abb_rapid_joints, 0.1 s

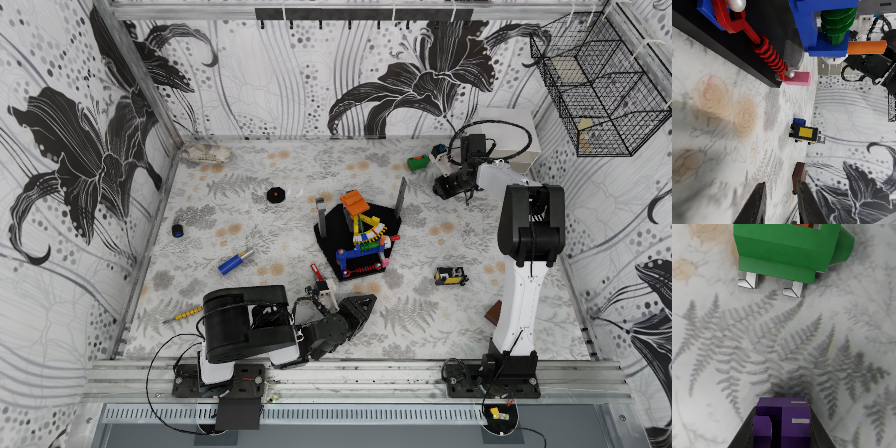R joints 0 132 96 -29 -13 -24, 531 -265 22, 43 23 -87, 46 -89 -1, 30. L joints -75 109 18 69 -25 -101, 169 -36 49, 64 -70 -32, 21 -24 95, 20. Camera -125 39 903, 52 1 -86, 0 -100 -1
T_ROB_R: MoveAbsJ [0.2,131.6,96.0,-28.9,-13.1,-24.3], vmax, fine, tool0;
T_ROB_R: g_MoveTo 29.8;
T_ROB_L: MoveAbsJ [-75.5,108.9,18.4,69.1,-25.2,-101.3], vmax, fine, tool0;
T_ROB_L: g_MoveTo 19.9;

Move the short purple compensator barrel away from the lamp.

T_ROB_R: MoveAbsJ [2.3,128.0,96.6,-33.7,-7.0,-11.6], vmax, fine, tool0;
T_ROB_R: g_MoveTo 0.0;
T_ROB_L: g_MoveTo 20.4;
